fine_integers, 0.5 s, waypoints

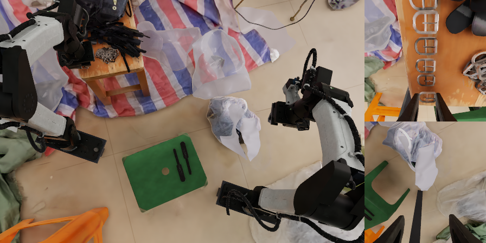R 278 -309 462, -1 0 -100, 18 -98 0, 58. L 250 365 415, 1 1 -100, 53 -85 0, 22. Camera -4 4 1239, 22 -2 -98, 32 -94 9
27824,-30916,46211,31269,2901,-188,5833,25042,36544,41547,-30116,-8681,-140,2217

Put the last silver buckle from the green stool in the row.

27811,-30911,46197,31269,2903,-194,5846,24896,36506,40701,-30076,-8810,290,0
